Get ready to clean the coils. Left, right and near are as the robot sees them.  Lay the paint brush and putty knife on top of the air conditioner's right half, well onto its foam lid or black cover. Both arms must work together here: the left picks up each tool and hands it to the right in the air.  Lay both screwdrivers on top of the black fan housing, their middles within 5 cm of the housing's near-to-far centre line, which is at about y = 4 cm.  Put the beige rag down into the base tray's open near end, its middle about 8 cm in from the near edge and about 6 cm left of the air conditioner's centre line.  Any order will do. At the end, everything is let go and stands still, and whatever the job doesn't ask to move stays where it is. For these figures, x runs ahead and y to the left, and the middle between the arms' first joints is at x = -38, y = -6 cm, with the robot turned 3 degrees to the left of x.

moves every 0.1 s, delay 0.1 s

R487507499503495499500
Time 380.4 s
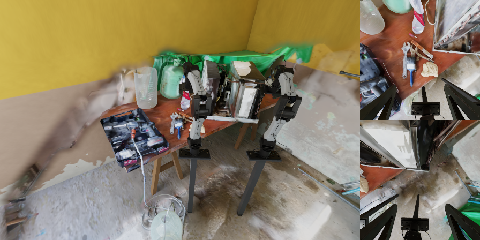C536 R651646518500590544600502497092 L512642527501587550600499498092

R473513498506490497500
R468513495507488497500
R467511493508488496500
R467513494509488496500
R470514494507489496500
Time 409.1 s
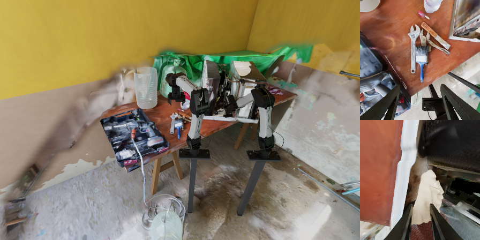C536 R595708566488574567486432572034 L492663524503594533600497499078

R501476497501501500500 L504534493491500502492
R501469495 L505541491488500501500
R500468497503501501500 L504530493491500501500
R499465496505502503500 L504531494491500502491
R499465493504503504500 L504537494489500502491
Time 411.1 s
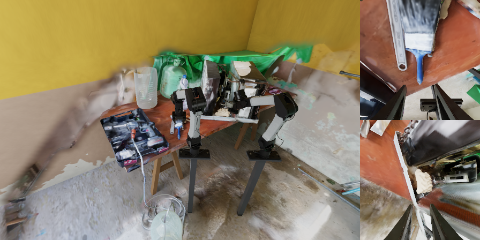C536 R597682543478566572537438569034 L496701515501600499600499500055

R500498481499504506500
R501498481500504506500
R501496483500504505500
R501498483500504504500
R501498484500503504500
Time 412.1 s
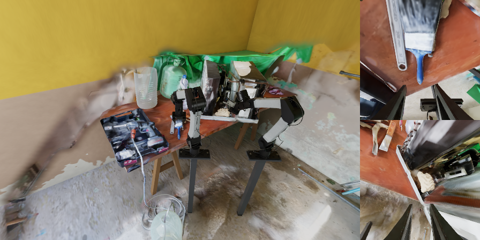C536 R597678536474563573552445566034 L496701515501600498600499499055

R502504492
R502504492
R502504492
R503502494
R503501497
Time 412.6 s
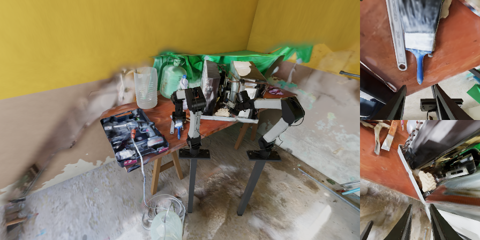C536 R597679534473563573552446566034 L496701515501600498600499499055

R502501499
hold
hold
hold
hold
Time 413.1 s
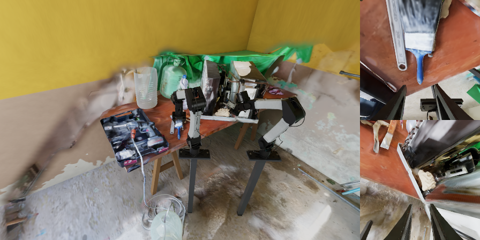C536 R597679534475563573552445565034 L496701515501600498600499499055

R494499490497498506505 L501515499500503500495
R488498481494497512505 L501530499500505500495
R487497482494497513500 L502529495498505499500
R482496478493495517505 L503526494498505499500
R480498473490494520505 L501524497500504500500
R477498468488493523508 L501525497499503499500
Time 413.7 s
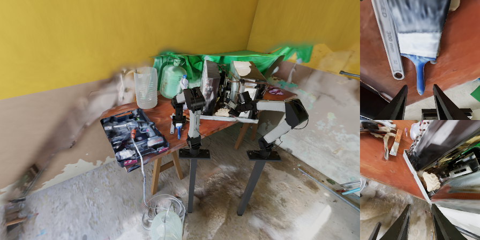C536 R595678528466563570557454569042 L496711515500600500600500497050

R474497467487493525506 L502524495498502499500
R473497465486492525507 L501517497
R473497465486492525505 L501512497
R474495465486492526507 L500506498499502500494
R474495465486492526505 L500503498499502500494
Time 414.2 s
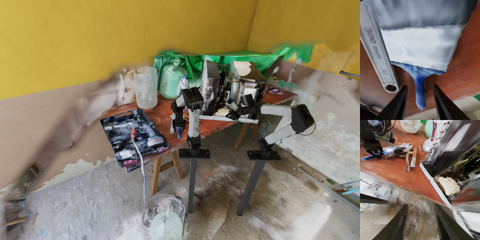C536 R587678515444558559561481577053 L496719515501600499600499496049

R481496475489494518500 L500501499499502500491
R488498485492496511500 L500501499500502500493
R493498493495497506500
R495499496497497504500
R495498497498497503500
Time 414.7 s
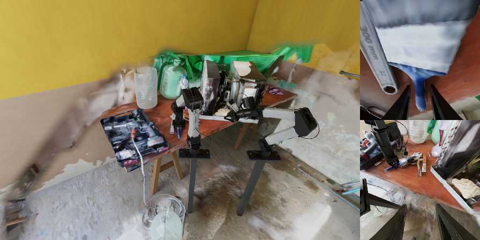C536 R582677509432553551560499580056 L496720514501600499600499495038

R496498498499498502500
R497499499 L500500500500500500493
L500500500500500500493
hold
hold
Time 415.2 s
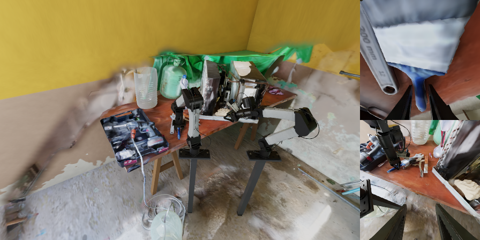C536 R581677508430552550558501581056 L496720514501600498600499494032

hold
hold
L500499500500500500468
L500499500500500500468
L500499500500500500474
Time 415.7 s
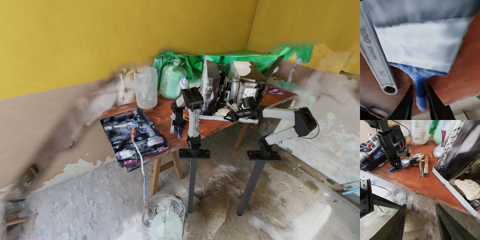C536 R581677508430552549558501581056 L496720514501600498600499494027

L500499500500500500474
L500500500500500500474
L500487500
L500478500
L499471503
L496474510504500501490
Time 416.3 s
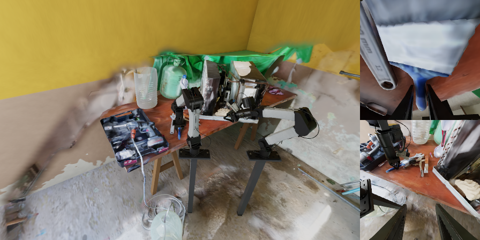C536 R581677508430552549558501581056 L497718512503600494600497494027

L494474514506500502490
L495475511506500502490
L496475510506500502490
L495476511506499502490
L495477511505499502490
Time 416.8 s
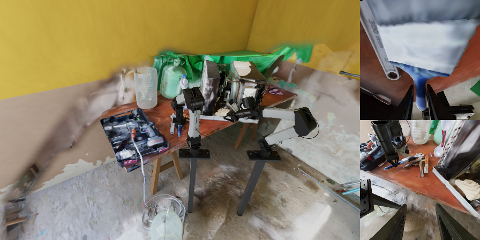C536 R581677508430552549558501581056 L497712512502600494600497494026

L496478510505499502490
L496478510505499502490
L496478510506499502490
L496481510506499502490
L496484509505499502490
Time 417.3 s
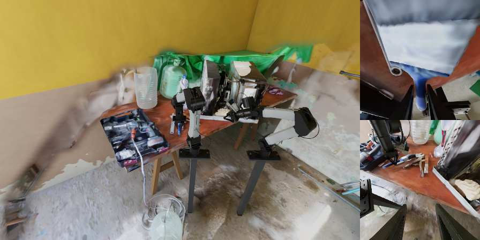C536 R581677508430552549558501581056 L497709512502600494600497494026

L496486509505499502490
L496487509505499502490
L496487509505499502490
L496487509505499502490
L497489507504499501490
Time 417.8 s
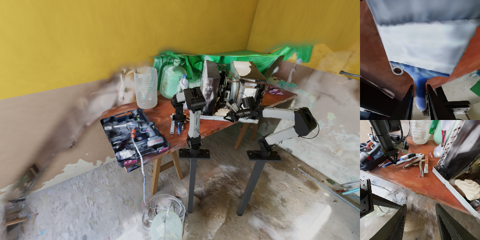C536 R581677508430552549558501581056 L496707513502600496600498494026

L499494504
L500498501
hold
hold
L514495502500493500490
L529491504500487500490
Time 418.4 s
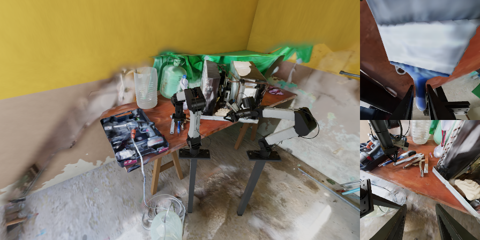C536 R581677508430552549558501581056 L496705514501600498600499494026

L533489506501485500490
L534488507502480500490
L536488507501477500490
L534490506500478500490
L535490507501477500490
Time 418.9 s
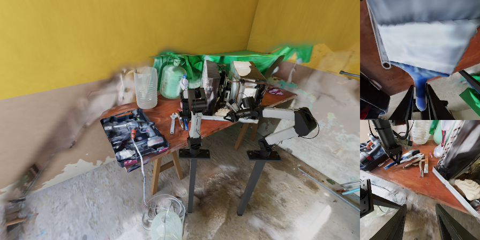C536 R581677508430552549558501581056 L510700516500600498599500511026

L537489506501475500490
L534490505501477500490
L534489506501476500490
L536489505500475500490
L534490505500477500490
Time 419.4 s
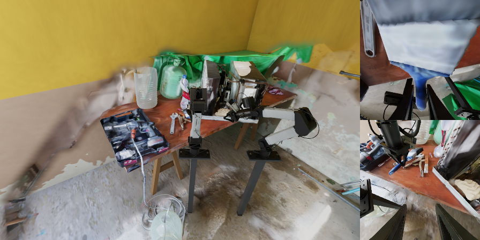C536 R581677508430552549558501581056 L524695518500600499594500534026

L534492505499476500490
L536494505498475500490
L533497505497478501490
L534498505497477501490
L533498504497477501490
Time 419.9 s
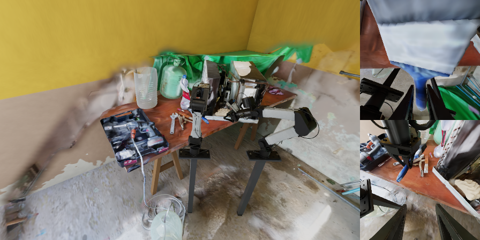C536 R581677508430552549558501581056 L540689520502600502583497556026

L532498504497478501490
L520502503497483502490
L516504503497486502490
L515504502496488502490
L516504502497489502490
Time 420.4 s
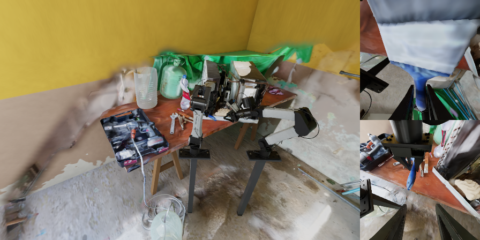C536 R581677508430552549558501581056 L550685521503600502570497572026

L514505502497491502490
L511506501497492503490
L510506501497493503490
L509507501497494503490
L508507501497495503490
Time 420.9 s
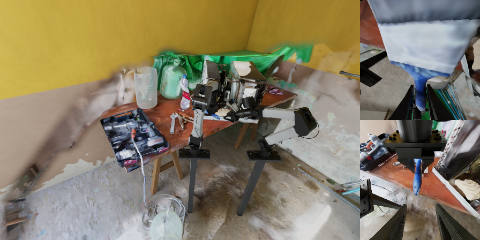C536 R581677508430552549558501581056 L555683522503600502562497578026

L508507501497495503490
L506508501497496503490
L504509500497498503490
L501510500497499503490
L501510500497500503490
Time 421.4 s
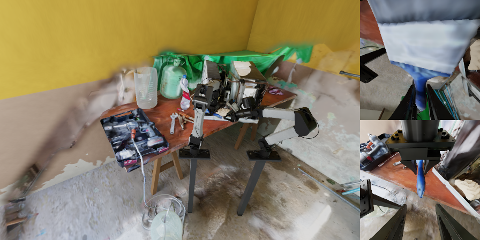C536 R581677508430552549558501581056 L558682522503600502558497581026

L501510500497500503490
L501510500497500503490
L500508500498500503490
L499504500
L498502500
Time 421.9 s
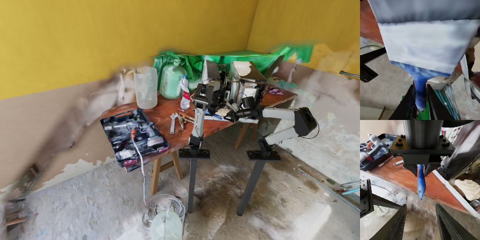C536 R581677508430552549558501581056 L559685522502600499558500582026

L498501500
L498501500
L498501500
hold
hold
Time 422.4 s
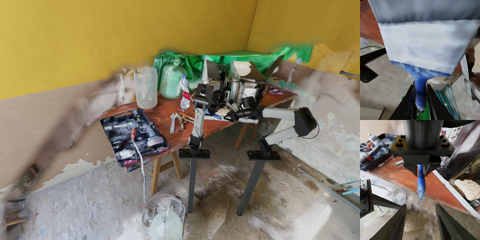C536 R581677508430552549558501581056 L558685522501600500558500582026

hold
hold
R491506506
R484511511
R482516513
R491514508
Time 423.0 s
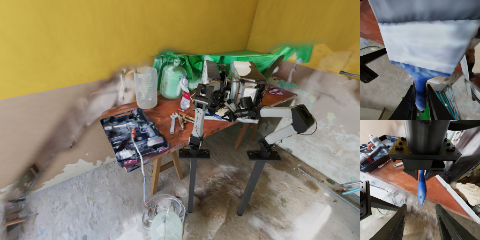C536 R577678510429550549557500582056 L558685522500600500558500582026

R493510507
R492507507
R491508506
R493508505
R494506505
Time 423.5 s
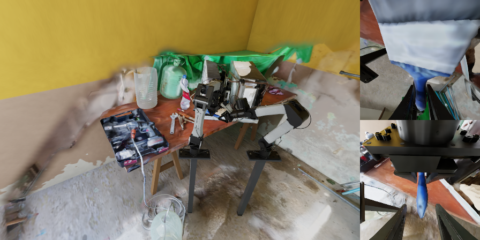C536 R573682514429551549557500582056 L558685522500600500558500582026

R494505505
R494505505
R495505504
R496505503
R498504502499501500491
